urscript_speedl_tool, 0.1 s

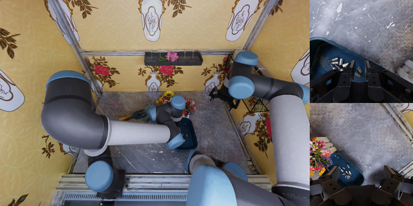R 350 562 446, 1 100 -1, 74 -1 -67, 85. L 108 778 419, 0 100 0, -52 0 86, 20. Camera 880, -1 77 64, 100 2 0

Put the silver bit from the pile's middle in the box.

speedl(in_tool([0.000, 0.000, 0.000, 0.00, 0.00, 0.00]), a=5) # right
rq_move(0) # right
speedl(in_tool([0.211, 0.205, 0.041, -0.03, -0.02, -0.06]), a=5) # left
rq_move(195) # left
